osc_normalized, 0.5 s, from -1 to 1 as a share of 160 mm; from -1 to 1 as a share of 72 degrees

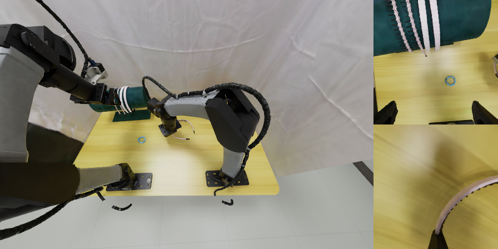R 233 43 43, 9 4 -100, 50 -86 1, 2. L 262 277 263, 39 -2 -92, -8 -100 -1, 89. Camera -58 -28 569, 55 -3 -83, -4 -100 1

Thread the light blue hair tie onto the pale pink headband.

[0.252, -0.390, -0.024, -0.007, -0.005, -0.511, 1.00, -0.218, -0.084, -0.517, 0.037, 0.115, -0.261, -0.70]
